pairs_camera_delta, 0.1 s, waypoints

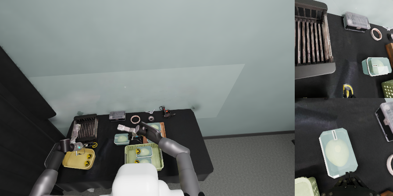R -168 331 1303, -48 34 81, 27 -82 50, 0. L -452 383 1235, 36 13 92, 91 -28 -32, 2. Camera 1283, -3 -67 -75

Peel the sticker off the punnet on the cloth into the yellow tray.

R: position x=+22 y=+0 z=+1 rotation rx=+4.3 ry=-1.6 rz=-4.2 | L: position x=-67 y=+29 z=-17 rotation rx=-1.0 ry=-1.2 rz=-0.3 grip=-2
